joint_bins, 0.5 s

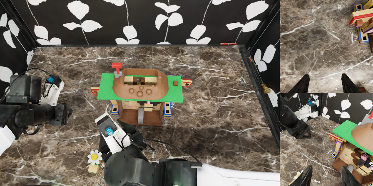R joints 82 84 59 -4 44 15, 175 85 245, 77 52 -36, 59 -81 9, 50. L joints -2 65 49 -44 4 7, 280 282 145, 49 -8 -87, -17 -98 -1, 56. Camera 1 5 712, 53 1 -85, 0 -100 -1

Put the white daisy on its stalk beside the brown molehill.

109 133 88 177 54 104 139 128 128 128 128 128 128 158
